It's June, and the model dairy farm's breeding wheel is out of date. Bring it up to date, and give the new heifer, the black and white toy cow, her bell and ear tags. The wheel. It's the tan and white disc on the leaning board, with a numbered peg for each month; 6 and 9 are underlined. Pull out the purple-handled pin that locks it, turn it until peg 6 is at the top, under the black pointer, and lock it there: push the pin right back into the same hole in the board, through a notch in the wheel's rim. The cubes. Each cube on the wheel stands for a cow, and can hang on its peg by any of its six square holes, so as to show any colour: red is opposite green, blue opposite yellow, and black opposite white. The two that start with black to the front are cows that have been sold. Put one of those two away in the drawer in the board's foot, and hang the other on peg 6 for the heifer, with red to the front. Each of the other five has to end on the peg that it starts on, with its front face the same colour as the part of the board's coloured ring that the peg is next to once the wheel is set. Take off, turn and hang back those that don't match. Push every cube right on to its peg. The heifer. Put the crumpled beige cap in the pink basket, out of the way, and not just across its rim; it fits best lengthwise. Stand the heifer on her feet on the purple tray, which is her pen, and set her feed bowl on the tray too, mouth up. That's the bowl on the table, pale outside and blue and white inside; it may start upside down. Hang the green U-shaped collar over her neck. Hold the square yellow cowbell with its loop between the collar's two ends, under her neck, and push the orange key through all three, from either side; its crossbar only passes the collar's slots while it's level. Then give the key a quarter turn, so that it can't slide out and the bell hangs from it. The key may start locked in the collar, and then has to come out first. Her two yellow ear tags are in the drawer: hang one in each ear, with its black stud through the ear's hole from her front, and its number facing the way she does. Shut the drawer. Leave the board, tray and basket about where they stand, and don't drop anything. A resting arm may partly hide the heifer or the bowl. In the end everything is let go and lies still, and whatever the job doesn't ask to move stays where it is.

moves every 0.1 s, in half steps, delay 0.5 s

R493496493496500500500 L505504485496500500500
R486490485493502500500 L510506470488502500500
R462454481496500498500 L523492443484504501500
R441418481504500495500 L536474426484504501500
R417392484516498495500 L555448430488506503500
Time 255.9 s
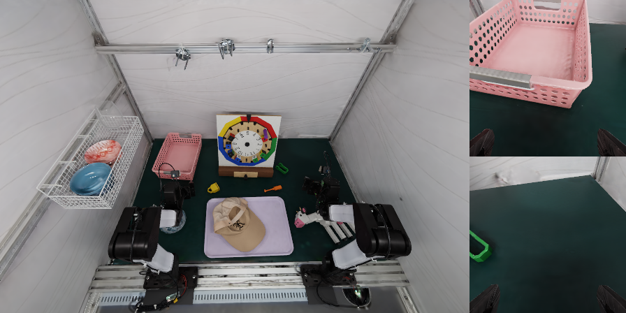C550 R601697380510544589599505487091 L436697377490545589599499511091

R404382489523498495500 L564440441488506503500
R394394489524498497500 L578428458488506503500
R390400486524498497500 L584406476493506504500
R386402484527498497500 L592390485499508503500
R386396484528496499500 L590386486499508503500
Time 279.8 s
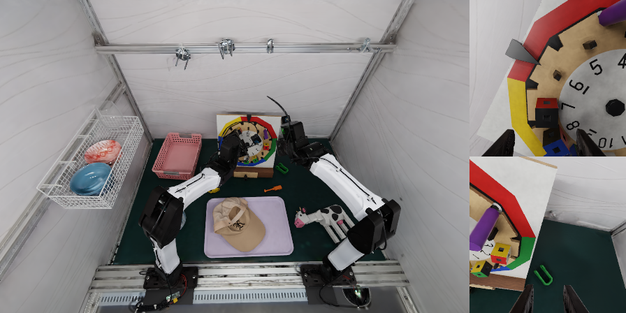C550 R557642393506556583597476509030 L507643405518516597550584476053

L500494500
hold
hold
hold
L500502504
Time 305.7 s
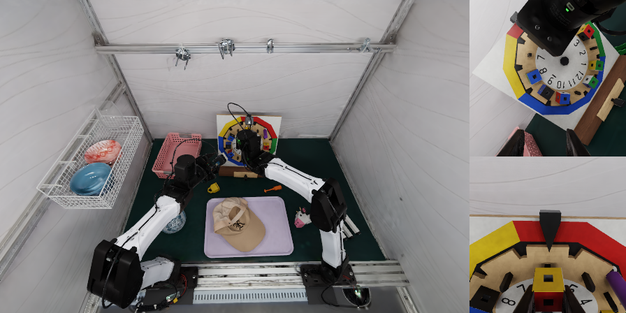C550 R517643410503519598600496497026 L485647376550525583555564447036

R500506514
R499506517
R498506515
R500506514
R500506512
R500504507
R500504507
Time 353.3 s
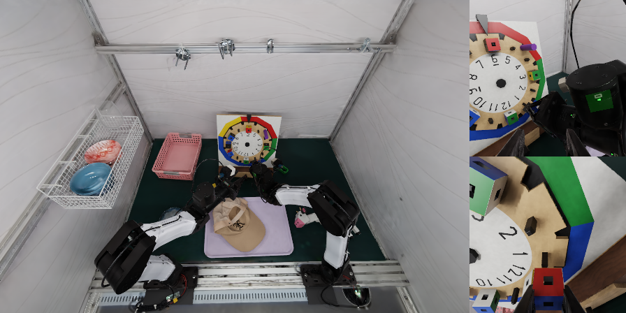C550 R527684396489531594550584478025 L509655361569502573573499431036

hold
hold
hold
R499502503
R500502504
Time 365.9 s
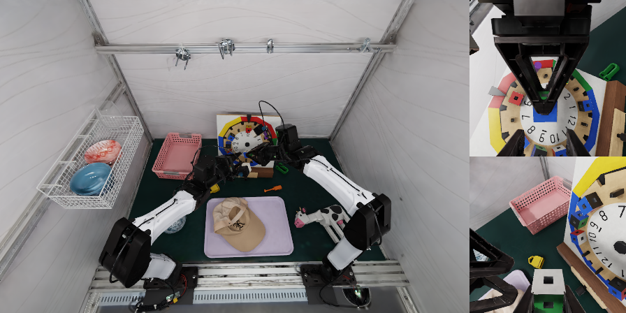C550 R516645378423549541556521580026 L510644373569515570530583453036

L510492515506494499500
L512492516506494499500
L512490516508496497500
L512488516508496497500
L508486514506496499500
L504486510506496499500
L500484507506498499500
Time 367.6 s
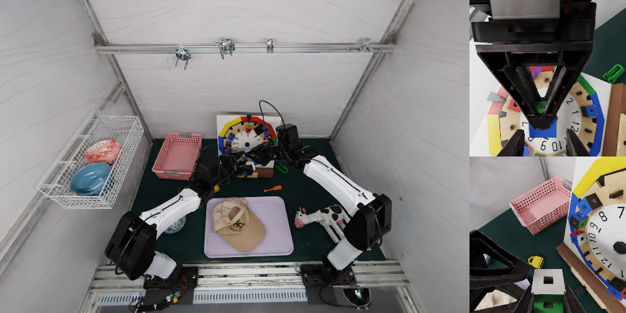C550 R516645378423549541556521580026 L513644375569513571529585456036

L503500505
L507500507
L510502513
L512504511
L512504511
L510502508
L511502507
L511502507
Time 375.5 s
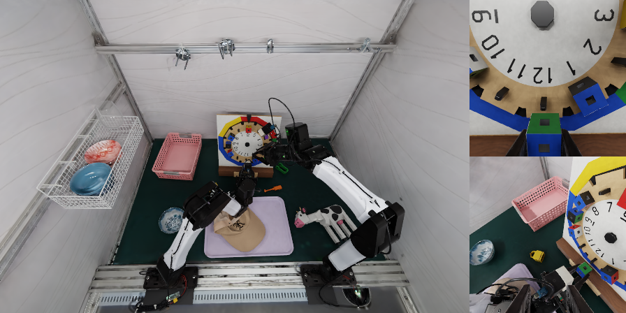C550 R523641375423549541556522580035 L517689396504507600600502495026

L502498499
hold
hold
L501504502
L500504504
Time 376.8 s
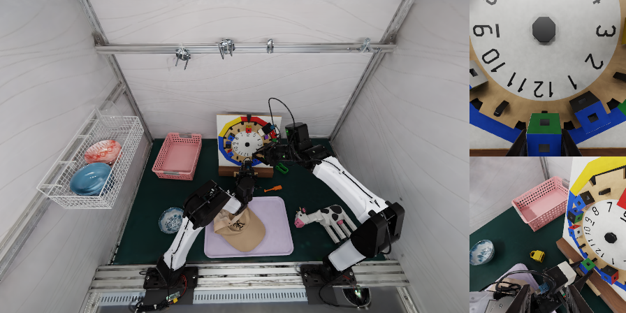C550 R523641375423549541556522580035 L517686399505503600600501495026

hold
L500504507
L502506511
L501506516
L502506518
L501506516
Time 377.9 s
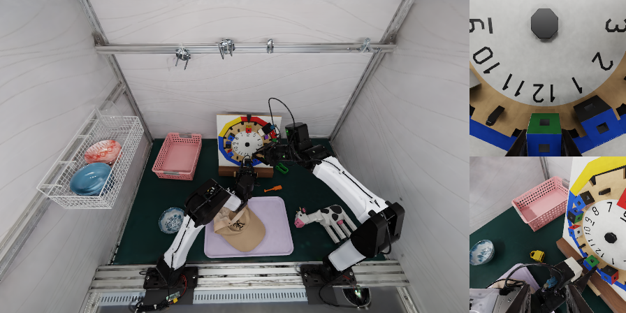C550 R523641375423549541556522580035 L516687403504504600600501496026

L499502506
L500502507
L500502507
L499502506
L499502506
L499502506
L499502506
L499502506
L499502506
L499502506
L498502508
L499502510
L499502510
L497502511
L497502511
L497502511
L496502512
L496502512
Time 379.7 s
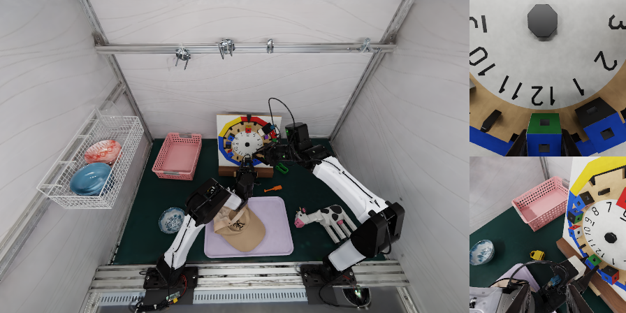C550 R523641375423549541556522580035 L517687404505504600600501495026

L497502511
L496502512
L496502509
L496502509
L497502511
L497502511
L496502512
L495502510498500501514
L496502509498500501510
L496504509498500501507
L500510496
L505514490
L505514490
L504512488
L504512483
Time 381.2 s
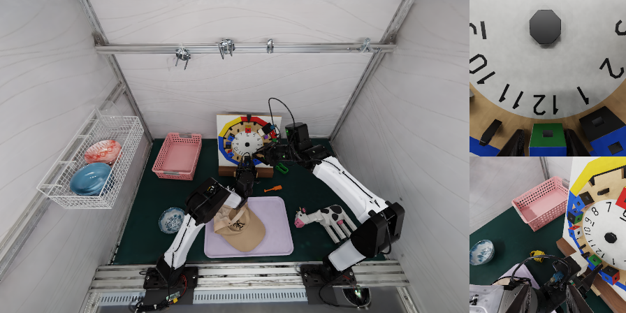C550 R523641375423549541556522580035 L516686407504503600600501496036

L500510486
L500506488
L499500494
L497498495
L497498495
L497498495
L497498495
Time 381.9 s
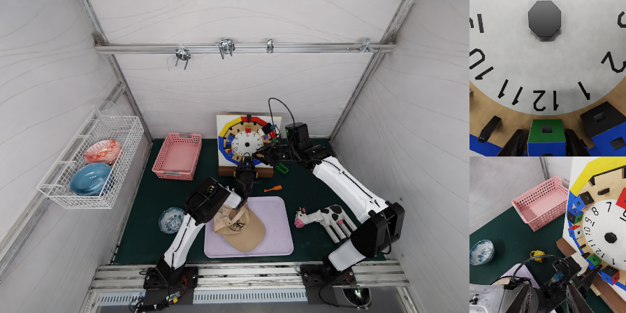C550 R523641375423549541556522580035 L517688405505505600600502495036

L498496497
L499492498
L501492497
L502492499
L502492499
L502492499
R499504522497522499508 L502492499
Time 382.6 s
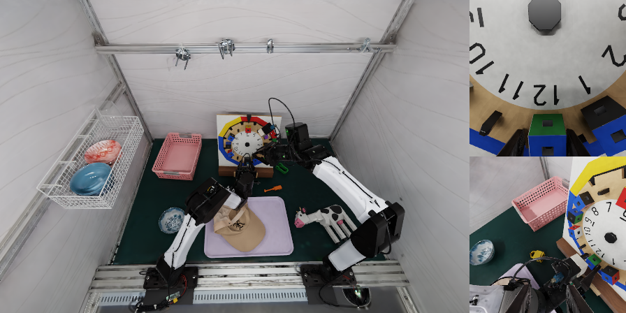C550 R523641375423549541556522580035 L516689405504505600600503496036

R500508542493542500508 L500492500
R487514570488576503505 L500494500
R472522588485600507500 L500494500
R456522596488612515500 L500494500
R457514600497618521500 L500496500
R462506597507618531500 L500496500
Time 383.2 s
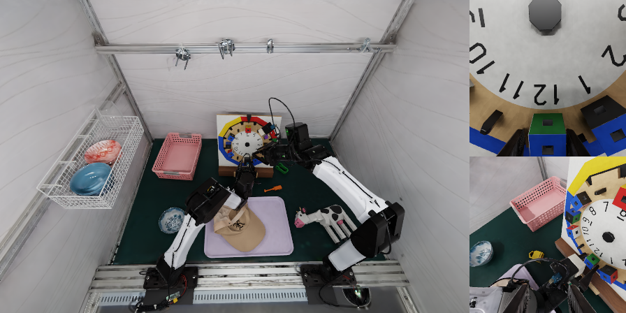C550 R524641376425550544560522577040 L516688405504505600600503496036

R461502593518616536500 L500496500
R459504582524606539500 L500496500
R455506575527596540500
R463506554524570530500 L499490487
R469502538517548520500 L495486473503498498500
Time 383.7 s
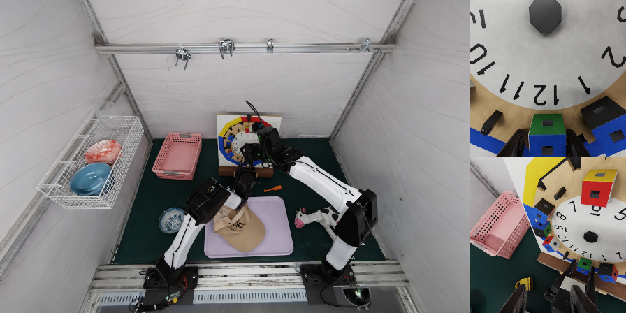C550 R510649390458554574591530529042 L516688405504505600600502496036

R487494517511526510500 L496486460502500499500
R493488507508512505500 L501484457
R500494496504506500500 L500484474
R500496496 L497480492
R498496497 L495480503
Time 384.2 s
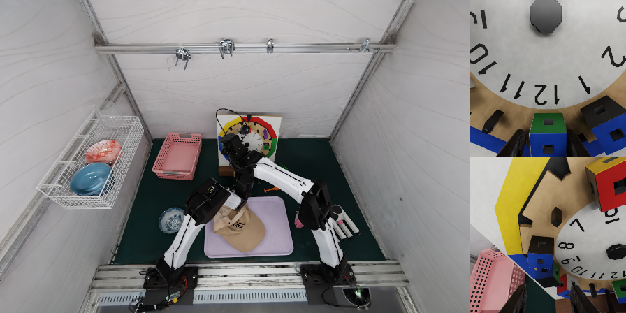C550 R497655402488541590589544492042 L516688404504505600600502496036

R499498494 L495484503
R499498494 L495486503
R499498494 L494486506
R498498497 L496488505
L498490504
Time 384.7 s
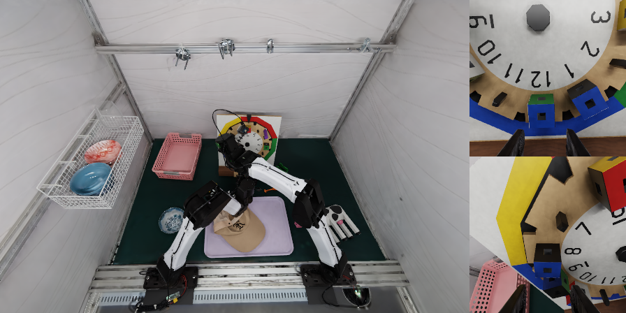C550 R496654405492538592587548488042 L517688397506505600600503494036

L498492504
L499494503
L499496503
hold
hold
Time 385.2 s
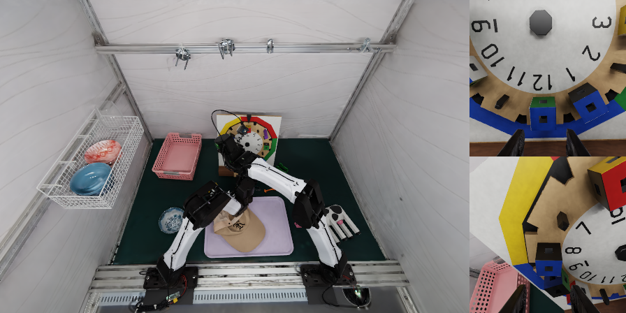C550 R496654404493537593587548487042 L517687397505504600600502495036

hold
hold
hold
hold
hold
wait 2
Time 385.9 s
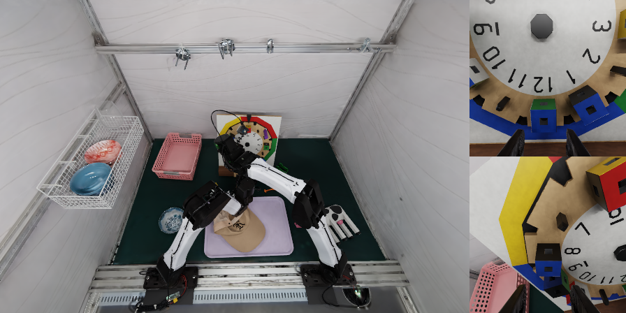C550 R496654404494537593587548487042 L517686397505504600600502495036

hold
R503504508
R503506517496498498500
R504508526
R504510526
R513514528
R514514526
R510510520
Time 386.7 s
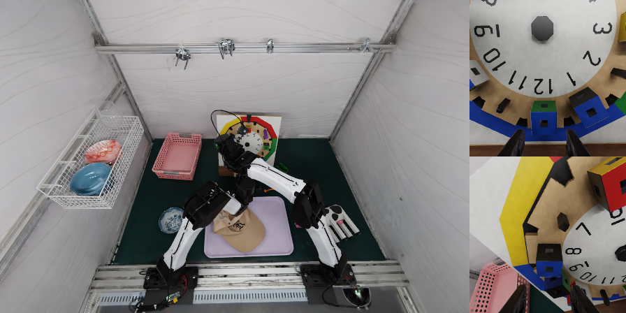C550 R496653404494537593587548487042 L517686397505504600600502495036

R507508519498500497500
R506506517
R508504521
R513506518
R513508513
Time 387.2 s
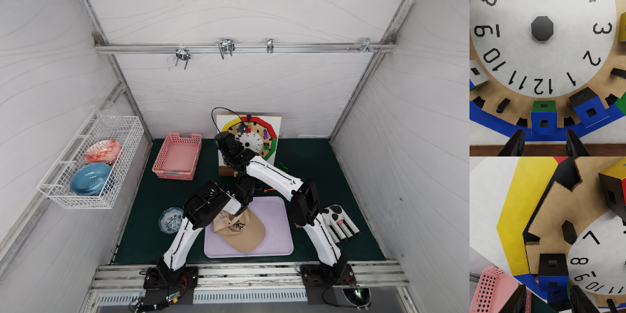C550 R495654409494537593586549487042 L517686397505504600600502495036

R511508507
R508508505
R508508505
R506506506
R506506506
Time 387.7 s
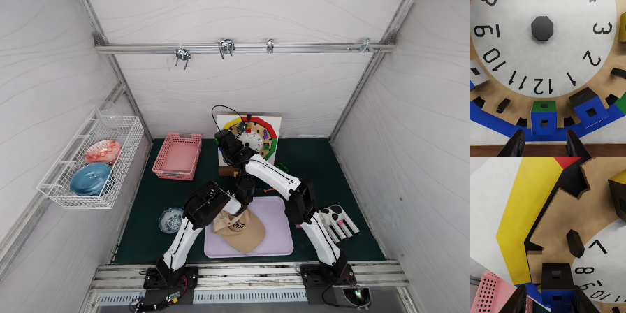C550 R495654411494536593586549486042 L517686397505504600600502495036

R505504504
R503504501
hold
hold
hold
R500502500501500502474 L506488487504510510500
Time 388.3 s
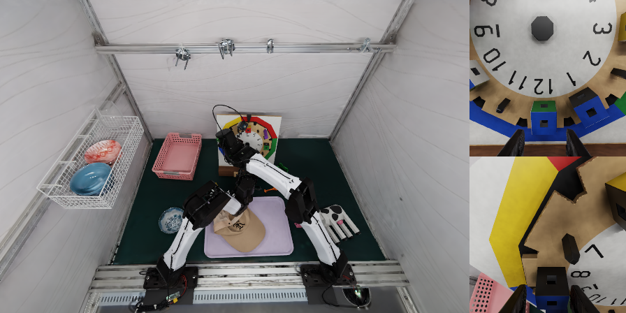C550 R496654412494538592587548486042 L517686397505504600600502495036

R499502498501500502474 L512474474506518517500
R499502498501500502486 L516448436514534534500
R500498500501502502492 L523426405519548545500
R500496493501502502492 L529410380527556551500
R498494485502502503492 L534402370533562553500
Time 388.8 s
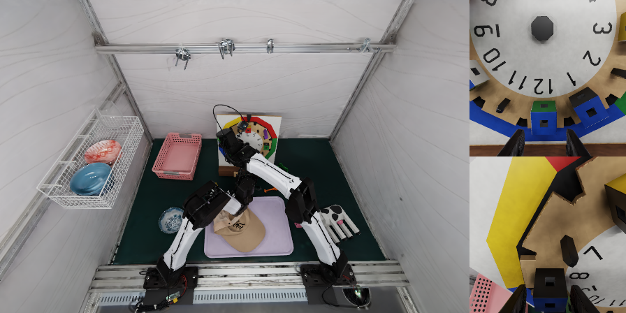C550 R496655412494538592587547486031 L517686397505504600600502495036

R495490470501500502490 L532416367544564555500
R497486454 L522432369553566559500
R499482430493486493490 L516460372560566562500
R498478409488472484490 L514476368564568564500
R512470387480444472490 L508486373563570562500
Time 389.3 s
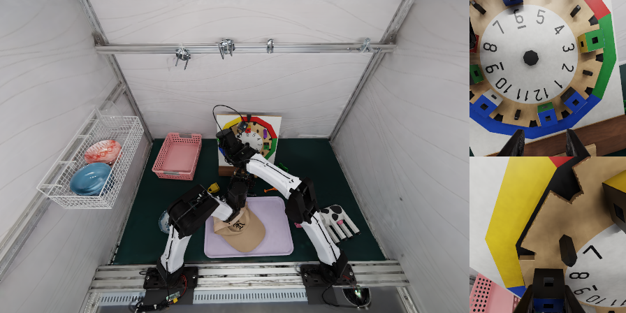C550 R496655412494537593587548486026 L516674384524500597594524477036

R524464376477422463490 L504492370563572562500
R541436366482404464490 L500488380564574557500
R550410360489394471490 L499496390564574554500
R558402362499388479490 L492508439566572549500
R554410360506384482490 L486518478565570544500
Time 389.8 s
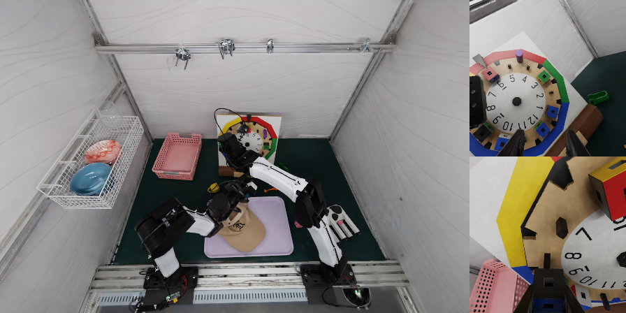C550 R497655401486542590590543494026 L517663358564490576561567457036

R536434373517382489490 L479526534562564539500
R522452387527382497490 L478520566560560536500
R499486416536384505490 L480520567545542526500
R485504439545386515490 L486520553528528518500
R474518455553390524490 L497526521509516511500
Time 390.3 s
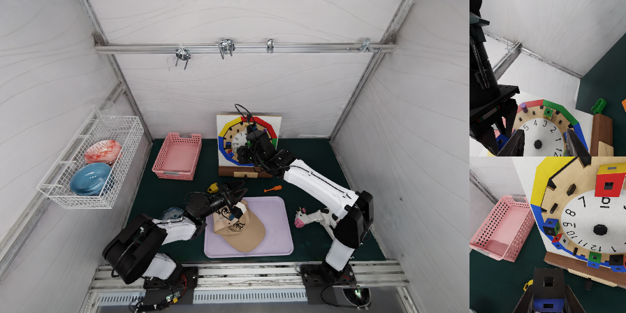C550 R510644380453555569588528538026 L512655347588486546528592475036

R473520465559392534490 L503528512496508505500
R476532473559404538490 L502530503490502504500
R481542477556414540490 L503530505490502504500
R488538484535440530490 L503530505490502504500
R492530495517462520490 L503530505489502502500
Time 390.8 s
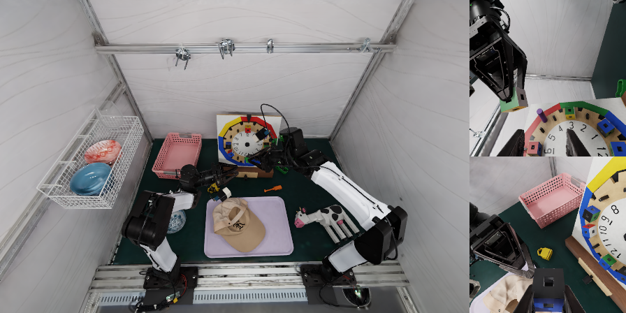C550 R518643367417547531543517589026 L506654364597489522510599504036

R494504494510478513490 L503528505489502502500
R496490490506486510490 L503528505489502502500
R498484489505490508490 L502522503492502503500
R499486491501492506490 L500512500
R499488491500494504490 L500506500
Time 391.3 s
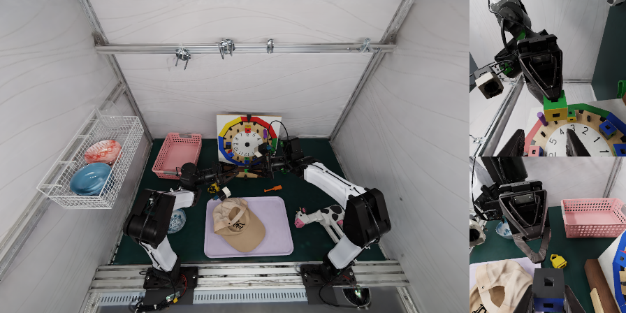C550 R517657367405531503503502600025 L506654364597490521509599505036

R499490491500494504490 L500504500
R500492493
R500492496
R501494497
R500496500
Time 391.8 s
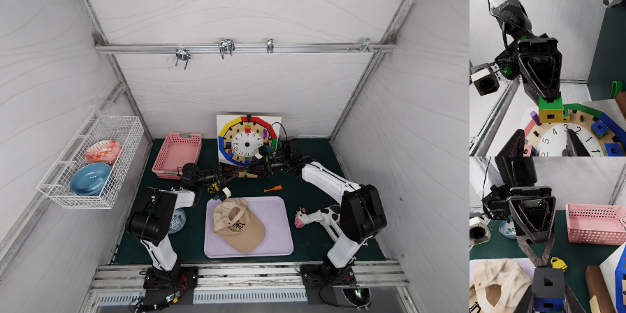C550 R516658367404527498498498600025 L506657364597492521508600501036

hold
hold
hold
hold
L508500502500498500500
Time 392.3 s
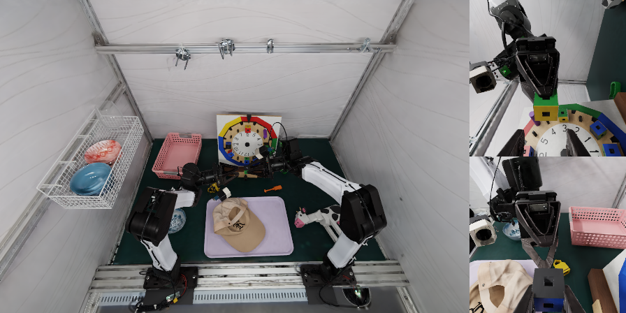C550 R516657366403526496495498600025 L506657364597492521508600500036

L514502503
L518502503498498501500
L521496503
L523492500
L522488498504500500500
L518488498506500499500
L512488500506500499500
L509490499506498499500
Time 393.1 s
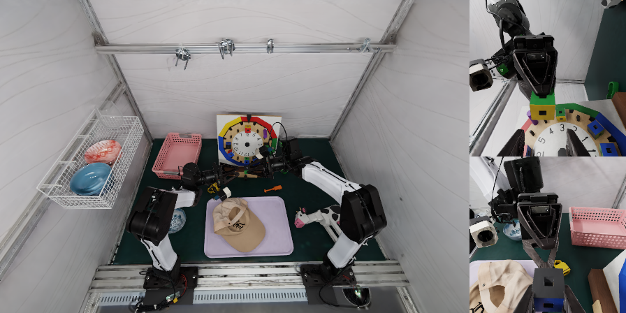C550 R516657366403526496495498600025 L507658365597493521508600499036

L507492500
L507492500
L506492499
L506494499
L503494501
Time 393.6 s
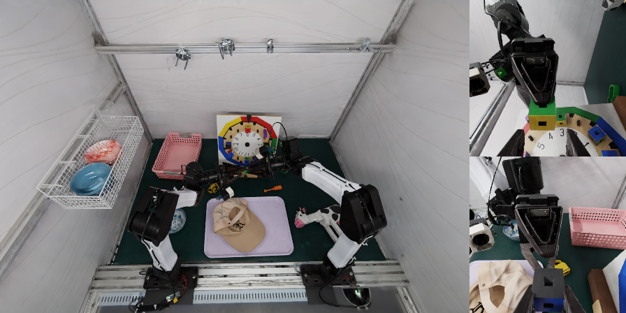C550 R516657366403526496495498600025 L509657365598493521508600498036

L500494500
L500494500
L500496500
L500496500
hold
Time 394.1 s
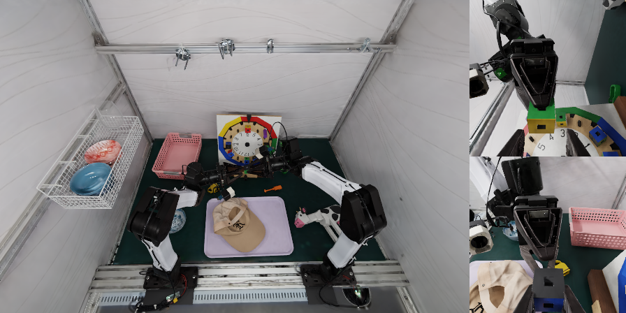C550 R516657366403526496495498600025 L510657365597493521508600499036

hold
hold
hold
L506500501
L509500504
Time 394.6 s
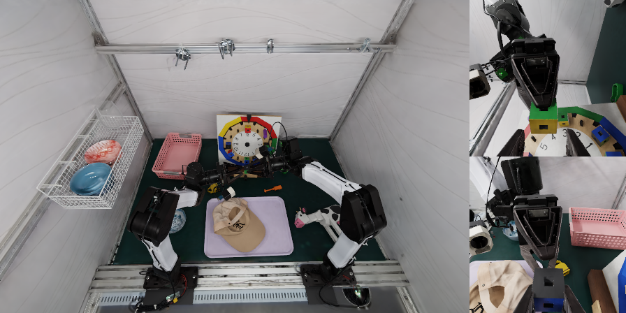C550 R516657366403526496495498600025 L510657365597492522508600500036

L515500505
L518504506
L519510507
L514510508495498503500
L513510506495498503500
L512508504
L509508504
L507508503
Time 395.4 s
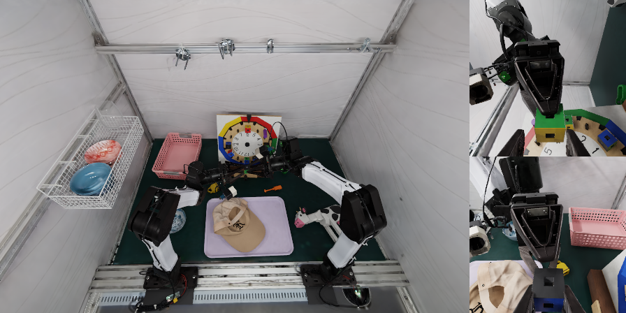C550 R516657366403526496495497600025 L513655365597491521509600502036

L502510503
L499510503
L501508502
L501508502
L501508502
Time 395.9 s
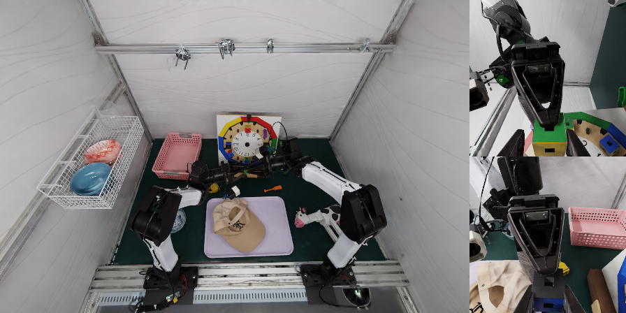C550 R516657366403526496495498600025 L515655365597491521508600502036

L500506500
hold
hold
hold
hold
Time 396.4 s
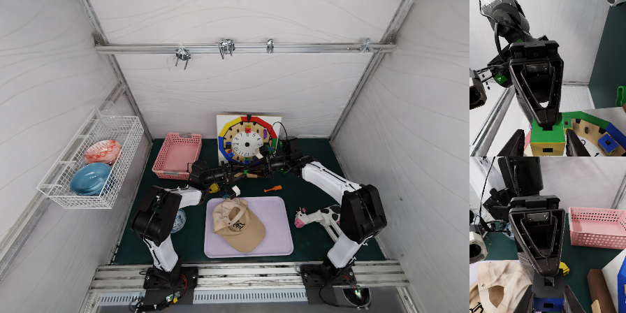C550 R516657366403526496495498600025 L515656366597492522508600501036

L500502500500502500482
L500502500500502500482
L500500500500502500490
L500500500500502500492
L500500500500502500492
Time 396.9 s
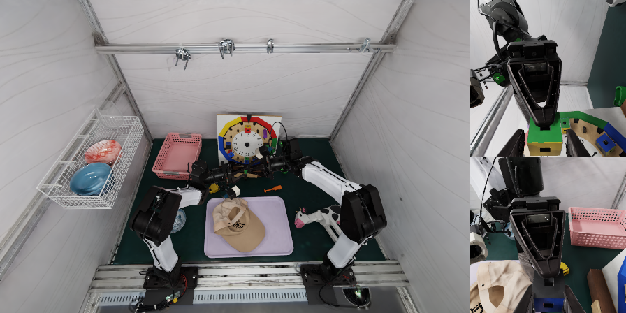C550 R516657366403526496495498600025 L515656366597493522507600500036

L500500500500500500492
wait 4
R499500498497500499514
R499500498497500499510
R499500498498500501506
hold
hold
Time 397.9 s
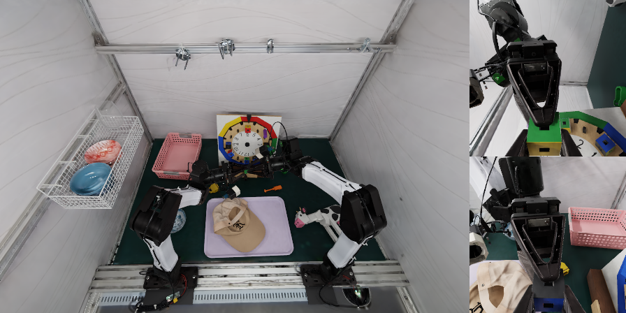C550 R516657367403526496496497600025 L515656366597493522507600500026

hold
hold
R517498494499498498500
R536498487497496499500
R551492487 L494500501499500498490
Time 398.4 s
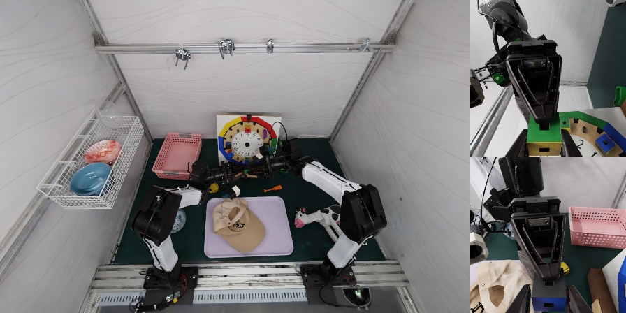C550 R516657366403526496496498600035 L515656366597493522507600500026

R557480490 L490500504496498498490
R538474493502496503500 L480492517485486495490
R518470496505496504500 L472486527476476492490
R505474492505496504500 L461468550458454486490
R502476492505496504500 L453448567445434480490
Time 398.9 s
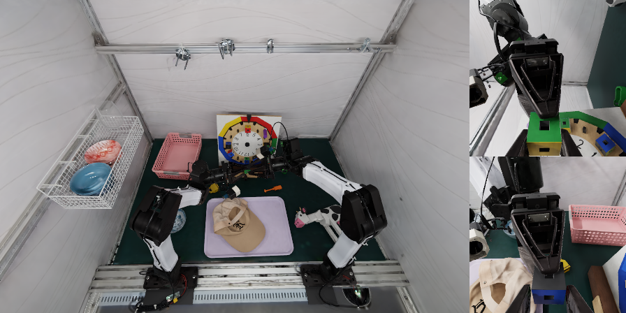C550 R520658367404527497496500600035 L515656366597493522507600500026

R502476492505496504500 L448426575437420475490
R502476492505496504500 L446422579434412473490
R502478492505496504500 L447418578435410472490
R502478492505496504500 L443416575437410471490
R502480492505496504500 L439434571442410468490
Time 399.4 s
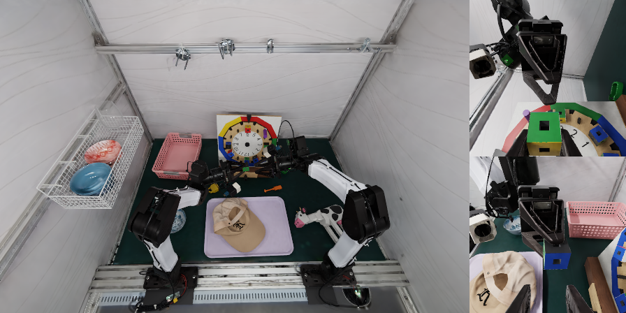C550 R524657368404527497497500600035 L512653371592493537512598487026

R502484496 L434456565446410466490
R502494499 L436508559446412463490
L439544557448412462490
R503504501 L443586557444414464490
R501506502 L447610555442414468490
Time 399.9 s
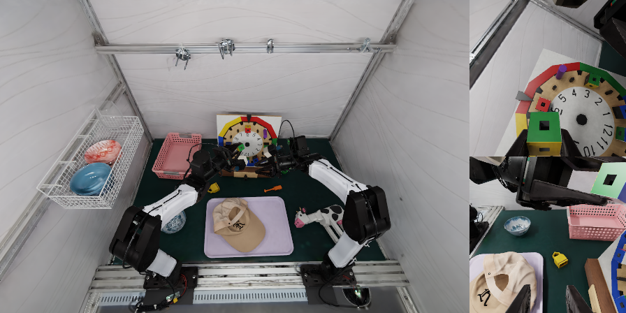C550 R524656367404527497496499600035 L507636383567499575536588468026

R501506502 L451600547446420470490
R500504500 L457584544453424470490
R500504500 L474544538471446476490
R500504500 L490516532487466482490
R500504500 L493502516495482489490
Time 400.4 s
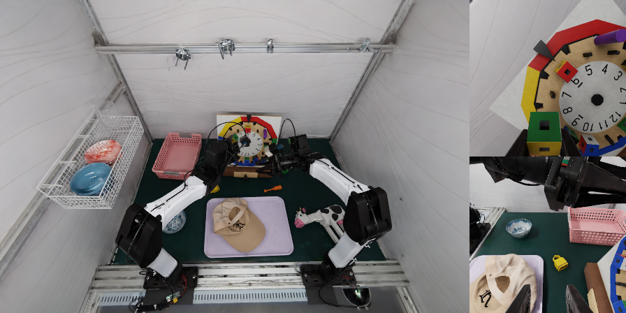C550 R524654366403525496495497600035 L501639394525520595567567468026

R500504500 L495492508500490493490
R500504500 L495490503502494496490
R500504500 L498488504502494496490
R500504500 L499484506505496497490
R500504500 L499484506505496497490
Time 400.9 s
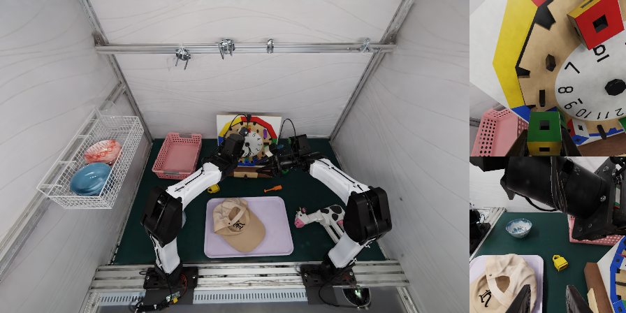C550 R525654366403525496495497600035 L498652404497542591584550480026

R500504500 L499488506505496497490
R500504500 L500490504
R500504500 L502492503
R500504500 L501494502
R500504500 L503496501
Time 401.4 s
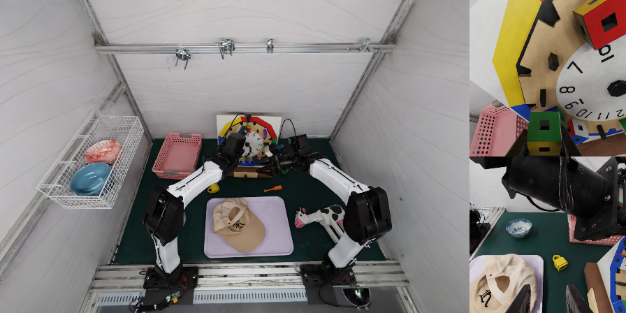C550 R525654366403525496495497600035 L497652404496543590585549481026

hold
hold
hold
hold
hold
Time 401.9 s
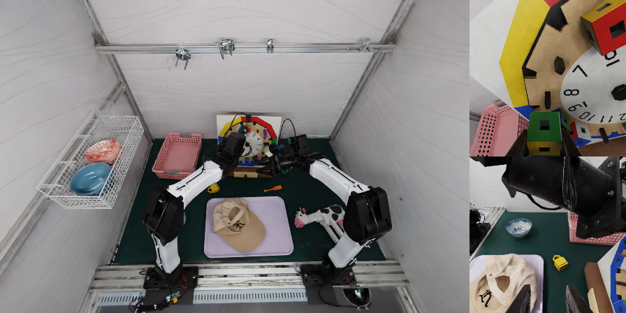C550 R525654366403525496495498600035 L497651404494541591586549483026

hold
L501502506502502499490
L503502512505504497490
L503502512505504497490
L502514511
L500524507
L497532507496504505490
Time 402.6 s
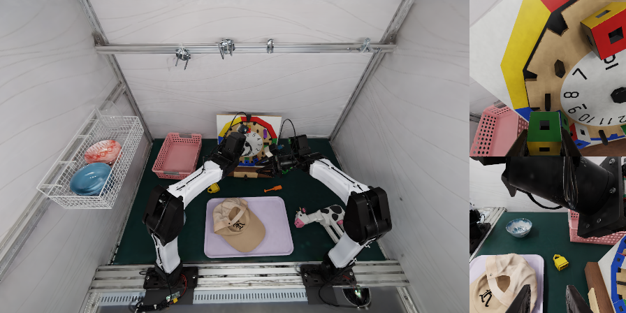C550 R525654366403525496495498600035 L497650404495540591586548483026

L494532506494502506490
L493526504494502506490
L492522503496502505490
L492518503496502505490
L492518503496502505490
